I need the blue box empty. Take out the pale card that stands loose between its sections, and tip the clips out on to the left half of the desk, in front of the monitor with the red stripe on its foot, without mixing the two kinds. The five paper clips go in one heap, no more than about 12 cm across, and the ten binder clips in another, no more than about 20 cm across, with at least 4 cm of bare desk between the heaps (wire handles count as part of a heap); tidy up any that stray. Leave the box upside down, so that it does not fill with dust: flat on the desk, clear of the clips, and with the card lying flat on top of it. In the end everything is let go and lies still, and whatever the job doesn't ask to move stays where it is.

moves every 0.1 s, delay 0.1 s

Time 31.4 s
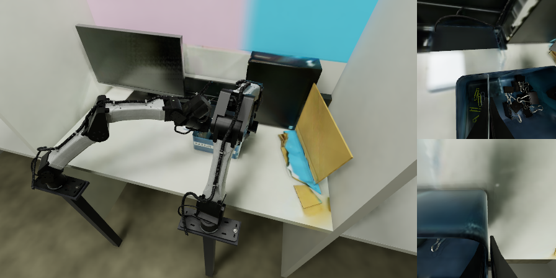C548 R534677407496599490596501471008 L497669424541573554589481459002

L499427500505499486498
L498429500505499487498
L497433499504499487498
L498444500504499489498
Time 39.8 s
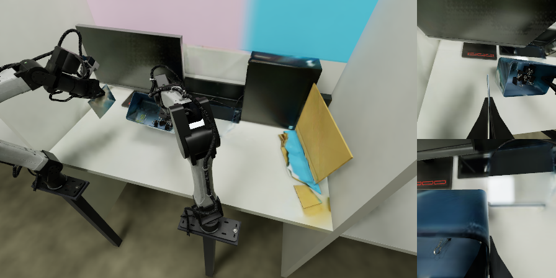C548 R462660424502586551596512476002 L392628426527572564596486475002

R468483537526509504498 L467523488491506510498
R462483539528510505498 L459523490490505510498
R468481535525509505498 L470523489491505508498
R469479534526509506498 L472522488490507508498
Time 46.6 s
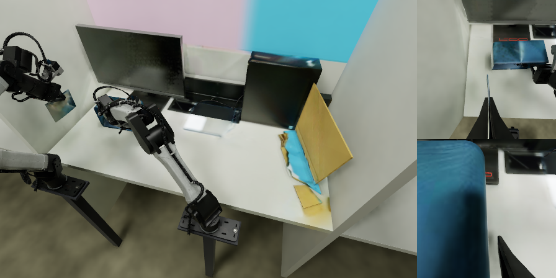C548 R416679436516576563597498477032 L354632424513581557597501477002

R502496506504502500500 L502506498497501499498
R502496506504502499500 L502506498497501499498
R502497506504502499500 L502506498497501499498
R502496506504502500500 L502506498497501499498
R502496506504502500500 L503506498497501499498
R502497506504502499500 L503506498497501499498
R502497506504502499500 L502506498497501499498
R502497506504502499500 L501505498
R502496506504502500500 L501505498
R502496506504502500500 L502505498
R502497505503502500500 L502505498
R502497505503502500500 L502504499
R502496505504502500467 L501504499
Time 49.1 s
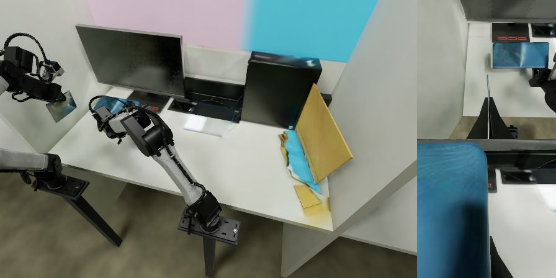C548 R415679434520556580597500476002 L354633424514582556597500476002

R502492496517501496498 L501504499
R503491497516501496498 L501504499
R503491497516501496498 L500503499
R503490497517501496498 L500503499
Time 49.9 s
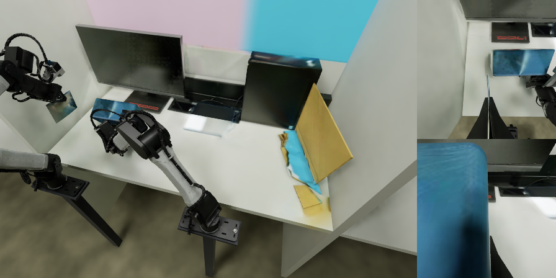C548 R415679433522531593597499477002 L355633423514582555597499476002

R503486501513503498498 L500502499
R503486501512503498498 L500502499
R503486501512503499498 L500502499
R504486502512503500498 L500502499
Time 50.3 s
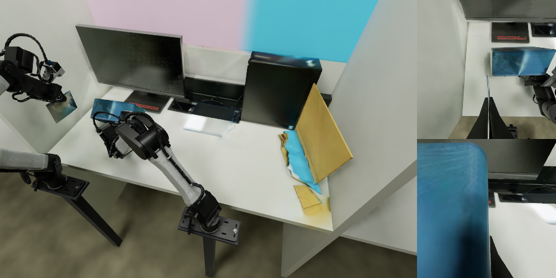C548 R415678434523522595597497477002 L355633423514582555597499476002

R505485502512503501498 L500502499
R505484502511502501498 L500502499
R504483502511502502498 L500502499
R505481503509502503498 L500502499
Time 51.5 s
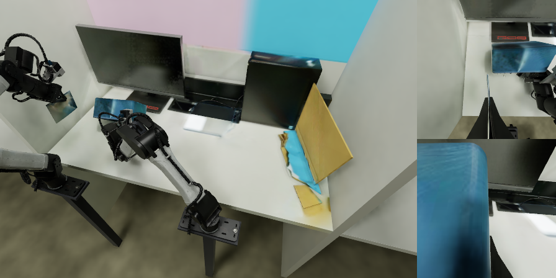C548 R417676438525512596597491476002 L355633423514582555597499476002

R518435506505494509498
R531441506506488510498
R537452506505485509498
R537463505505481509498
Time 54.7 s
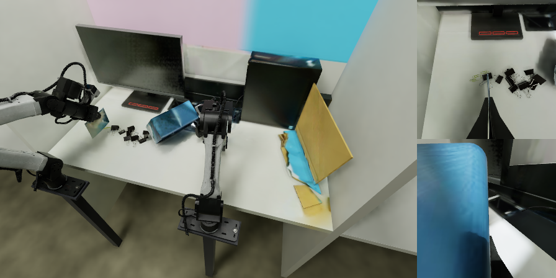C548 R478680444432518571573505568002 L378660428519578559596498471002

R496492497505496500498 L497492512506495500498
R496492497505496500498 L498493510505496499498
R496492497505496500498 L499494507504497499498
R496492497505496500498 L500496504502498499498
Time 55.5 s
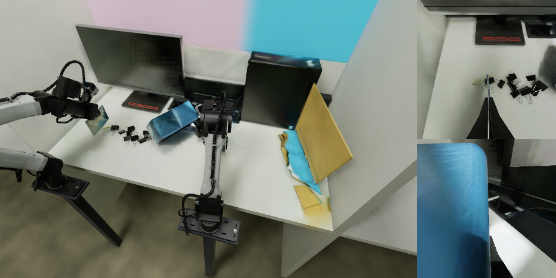C548 R478680445432517571572504569002 L377658430517576563597499475002

R496492497504497500498 L500498501
R496492497504497500498 L500498501
R496493497504497500498 L500498501
R496493497504497500498 L500498501
R496493497504497500498 L500498501
R496493497504497500498 L500498501
R496492497504497500498 L500498501
R497493498504497500498
R497493498503498500498
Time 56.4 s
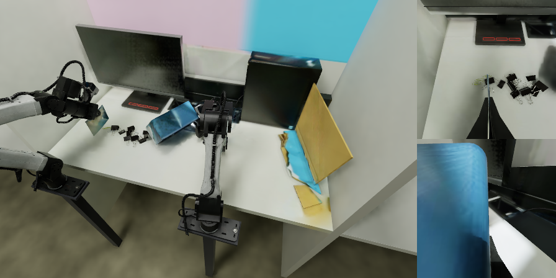C548 R478680444431516570572504570002 L377658430517576563597499475002

R497493499503498500498
R498493499503498500498
R498493499503498500498
R498493499503498500498
R498493499503499500498
R498493499503499500498
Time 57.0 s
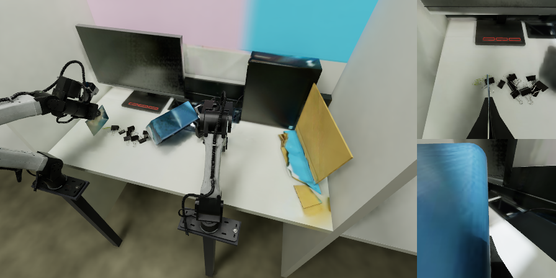C548 R478680444430516570571504570002 L377658430517576563597499475002

R499493499503499500498
R499493499503499500498
R499493499503499500498
R499494500503499500498
R499494499
R499494500 L499502515504495499498
R499494500 L499506530506490497498
R499494500 L499507529506491497498
R499494500 L498509530506489497498
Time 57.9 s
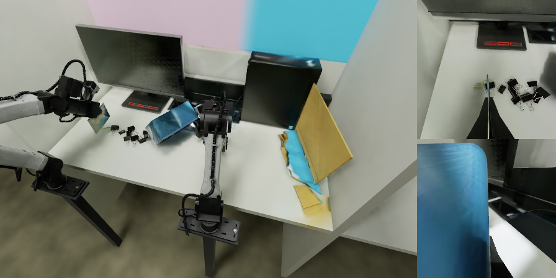C548 R477680444430515570571503571002 L378659435515573566598499479002

R499494500 L495508530507489496498
R499494500 L494511529506489497498
R499495500 L494510520504491498498
R499496500 L495511515502493499498
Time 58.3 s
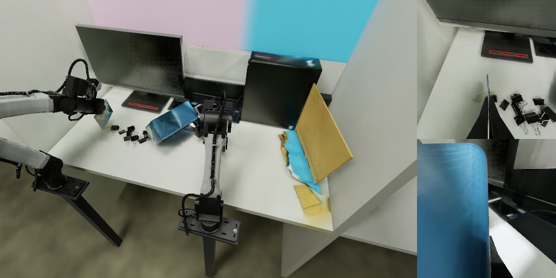C548 R477679444430515570571503571002 L378660444511569572599497488002

R500497500 L495513511501494499498
R500498500 L495516510499495500498
R500498500 L494515507499495500498
L494515503498497501498
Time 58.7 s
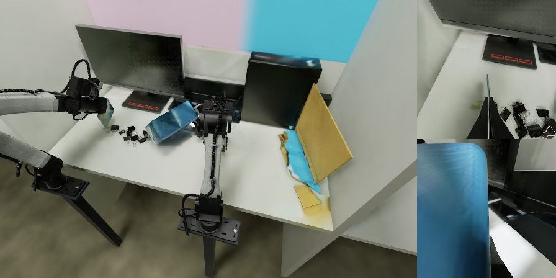C548 R477679444429514569570502571002 L378662448509567573600495492002

L494515501497497502498
L494518499496498502498
L494519498495498503498
L495518498495499502498
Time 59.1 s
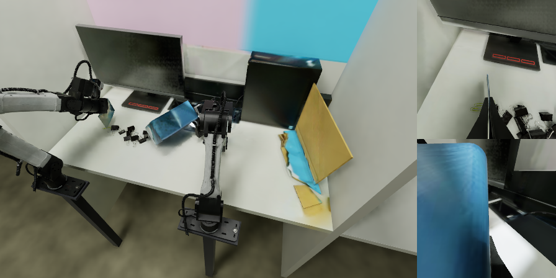C548 R477679444429514569570502571002 L378664449508568573600496494002

L495515497496499502498
L495512497497499502498
L495511497497499501498
L495511497497499501498
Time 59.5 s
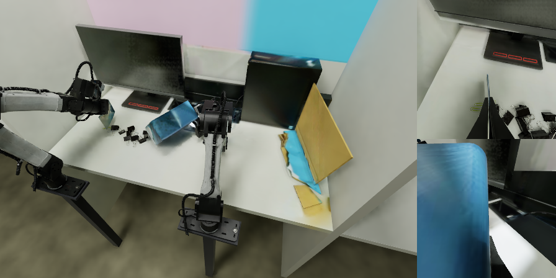C548 R477679444429514569570502571002 L378666449507569572600496494002

L495511497497499501498
L495511497497499501498
L495510497497499501498
L496510497
L498508497
L498506498
L499506498
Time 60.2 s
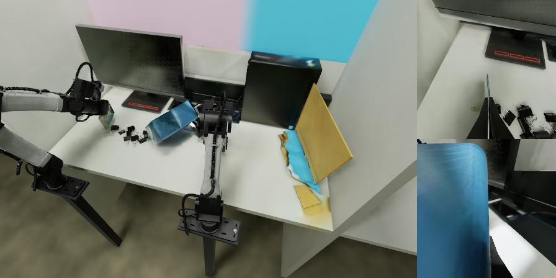C548 R477679444429514569570502571002 L377667449506570571600497495002

L499506498
L499506498
L499505498
L499505498
L499504498
L499504498
L499504498
L499504498
L499503498
L499503498
L499503499
L500502499
L500502499
L500502499
L500502499
L500502499
L500502499
L500502499
L498508499498500501498
L496514499496499502498
L495518499495499503498
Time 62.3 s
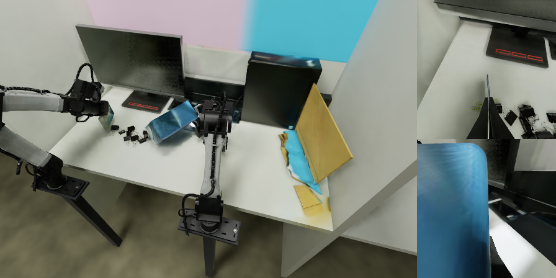C548 R477679444429514569570502571002 L376669448505571570600498495002

L495518499494499503498
L496511499496499502498
L497505500
L507500496500503500498
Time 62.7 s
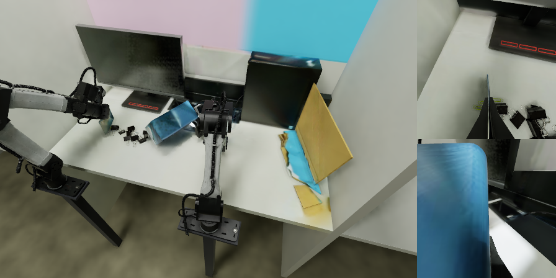C548 R477679444429514569570502571002 L375674448502575566600500497002

L515499493500505500498
L522500489500508500498
L526498487500509500498
L526498487500509500498
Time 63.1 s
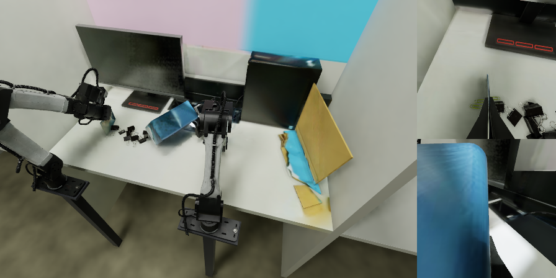C548 R477679444429514569570502571002 L378675446505576565600500493002

L526496487501509500498
L525496486501509500498
L525496486501509500498
L524497486500509500498
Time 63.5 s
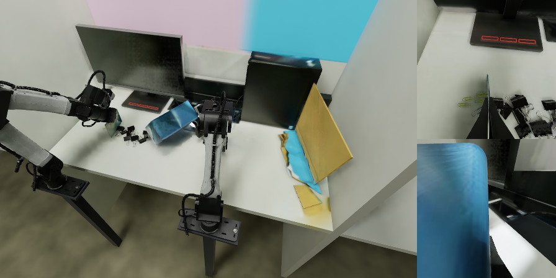C548 R477679444429514569570502571002 L386675443511575565599500483002

L524497485500509500498
L525497485500509500498
L525497485500509500498
L525497486500509500498
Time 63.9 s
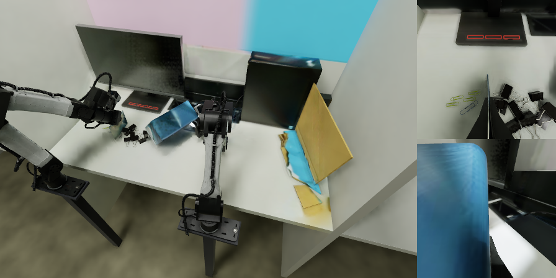C548 R477679444429514569570502571002 L393675440517575564597500474002

L525497485500510499498
L519498489499507499498
L512499492499505500498
L507484496502503496498
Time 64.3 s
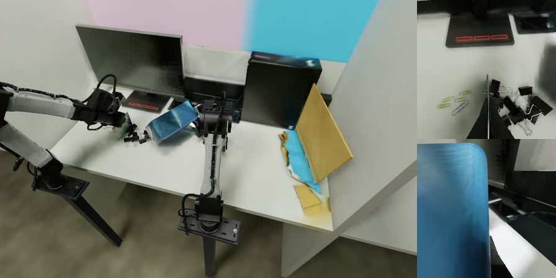C548 R477679444429514569570502571002 L399674437520574564595501469002

L505469498506502493498
L503455499509502490498
L502446500512501488498
L502459498508501491498
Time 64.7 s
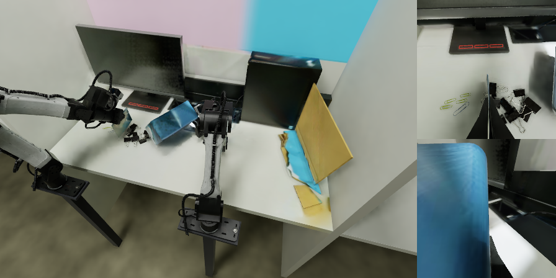C548 R477679444429514569570502571002 L399666438525568569595497468002

L501475498504501495498
L501488498501501498498
L501491498
L501491498
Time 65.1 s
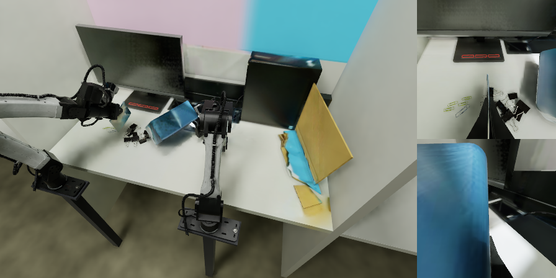C548 R477679444429514569570502571002 L399660438528563573595495468002

L501491498
L501491498
L501491498
L501491498
L502492499
L502494500
L503495501
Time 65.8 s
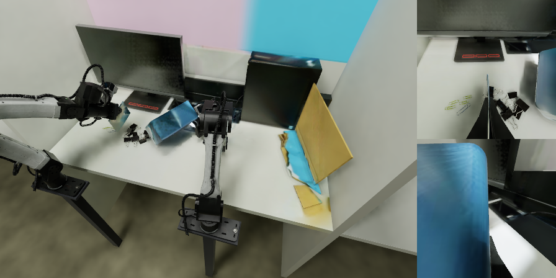C548 R477679444429514569570502571002 L399659437528563573595495468002

L503494502
L503494502
L503494502
L503494502
L503494502
L502495501
L502497501
hold
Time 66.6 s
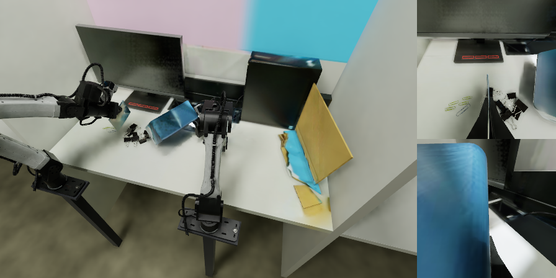C548 R477679444429514569570502571002 L399658437529562573594494468002

hold
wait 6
L492509504498498501498
L484517509496495503498
L478524512494492504498
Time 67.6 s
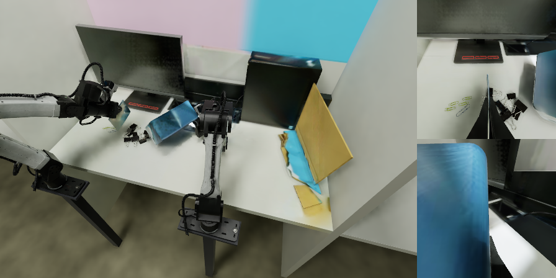C548 R477679444429514569570502571002 L398658438528562573595493469002

L478530512493492506498
L484529507493495506498
L489526504493497505498
L494523500494498504498
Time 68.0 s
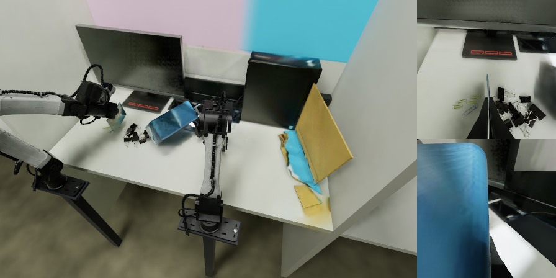C548 R477679444429514569570502571002 L392665442520568570597496477002

L497523499494499504498
L498523498494500504498
L498523497494500504498
L498522497494500504498
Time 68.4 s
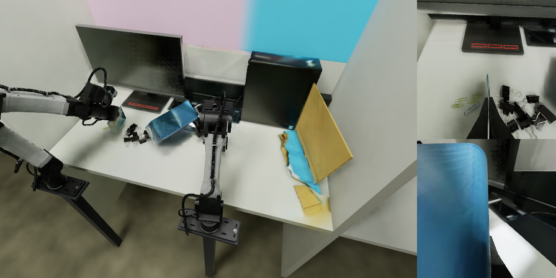C548 R477679444429514569570502571002 L391670442517572567597498478002

L498522497495500504498
L498518498496500504498
L498513498497500503498
L504508495498502502498
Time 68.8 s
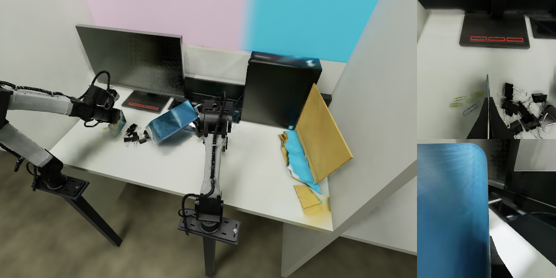C548 R477679444429514569570502571002 L391674442515576564597500478002

L509507493499504501498
L514507490499505501498
L517507488499506501498
L517507487499507501498
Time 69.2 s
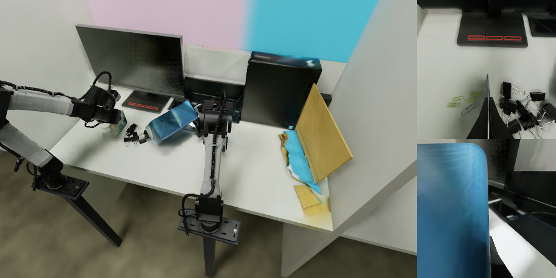C548 R477679444429514569570502571002 L393675440516576563597500475002

L516507488499507501498
L515507488499506501498
L516507487499506501498
L512507490499505501498
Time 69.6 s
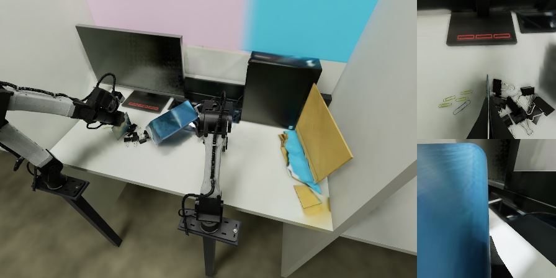C548 R477679444429514569570502571002 L398675438520576562595500469002

L507507493499503502498
L502492497503501498498
L501477499506500495498
L500463500510500492498
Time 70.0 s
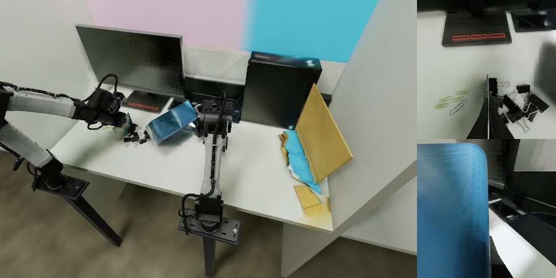C548 R477679444429514569570502571002 L400673437522575562594500467002

L499455501512500490498
L498464500510500492498
L498475499507500495498
L498490500503499497498
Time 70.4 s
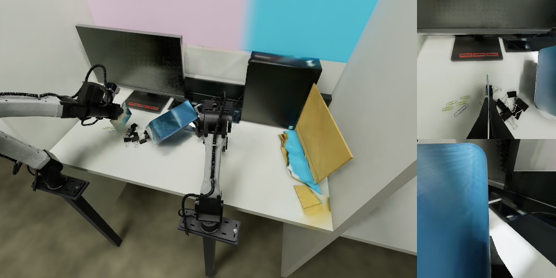C548 R477679444429514569570502571002 L400659437529564571594494467002

L498497500
hold
hold
hold
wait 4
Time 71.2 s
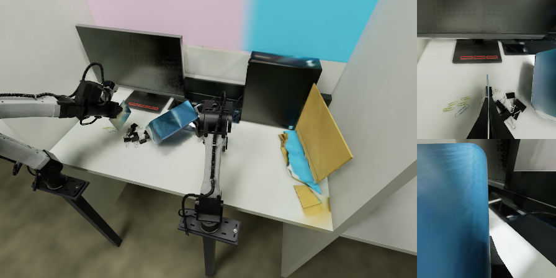C548 R477679444429514569570502571002 L400658437530562572594493467002

hold
L499502499
L499502499
L497514501497500503498
L495527502494499506498
L494536502491498508498
L495542502490499509498
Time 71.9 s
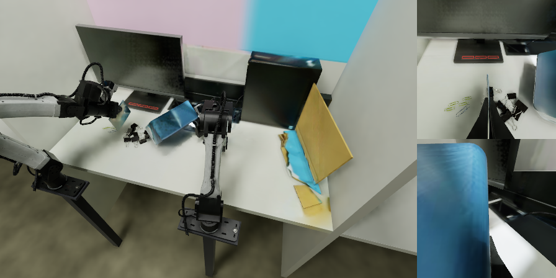C548 R477679444429514569570502571002 L399659438528564572595494468002

L496536500491499508498
L496531498493500506498
L498527497494500506498
L498527497493501506498
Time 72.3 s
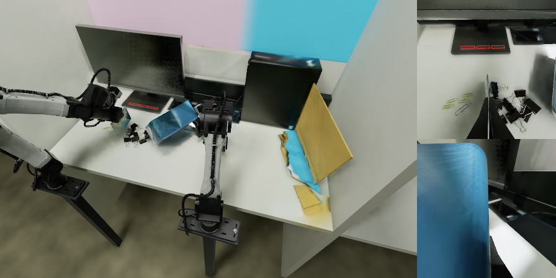C548 R477679444429514569570502571002 L398668438523571567595497470002

L497529497493501506498
L497528496493501506498
L498522497495500505498
L499516497496501504498
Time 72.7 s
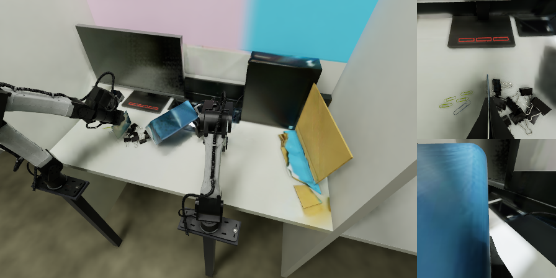C548 R477679444429514569570502571002 L398673438520575563595499470002

L503512494497502503498
L508510491498504502498
L512510488498506502498
L514510487498506503498
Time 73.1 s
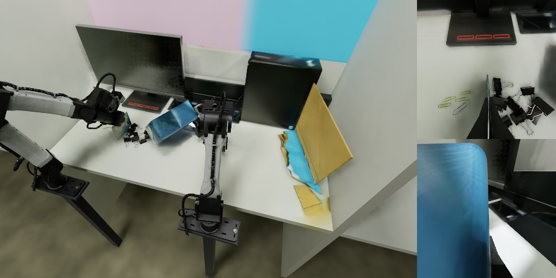C548 R477679444429514569570502571002 L398674438520576562595500469002

L515510486498507503498
L514510486498507503498
L514511486498507503498
L515511485497507503498
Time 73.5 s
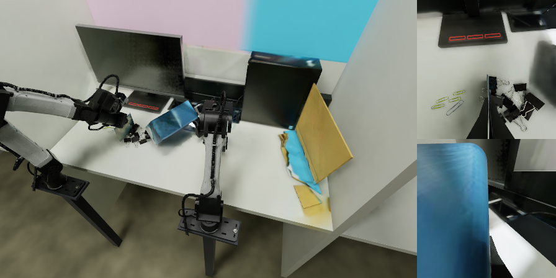C548 R477679444429514569570502571002 L402674435524575562593500464002

L510512487497505503498
L506512490497504503498
L502497494500502500498
L501482495504502496498
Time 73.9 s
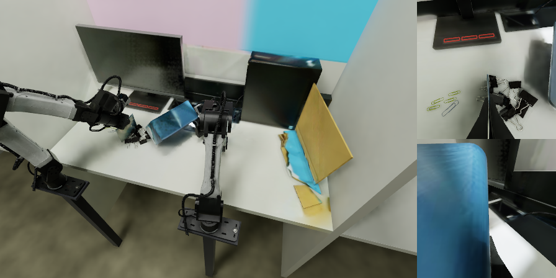C548 R477679444429514569570502571002 L405674434526575561592500461002

L500468496507501493498
L499459497509501491498
L498465497508501492498
L498473497506501494498
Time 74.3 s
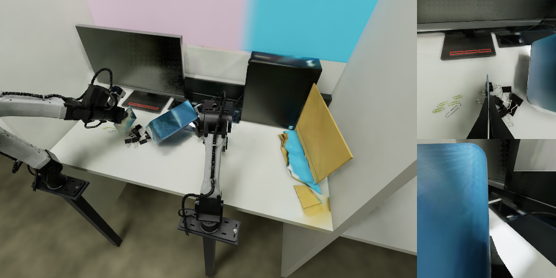C548 R477679444429514569570502571002 L406661434533565569592494461002

L498488497503501498498
L499498498
L499505498
L499506498
